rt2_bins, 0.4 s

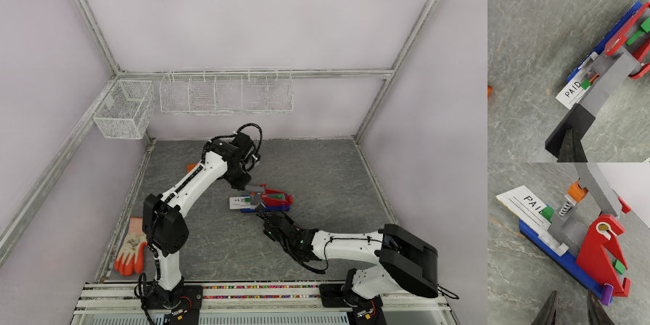R 261 -46 88, 80 23 -55, 52 -71 47, 30. L 348 76 184, 23 -13 -97, -73 -68 -8, 0. Camera -118 54 881, 63 0 -78, -1 -100 -1

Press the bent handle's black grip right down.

0 128 128 128 128 128 128 169 127 121 141 121 117 128 255
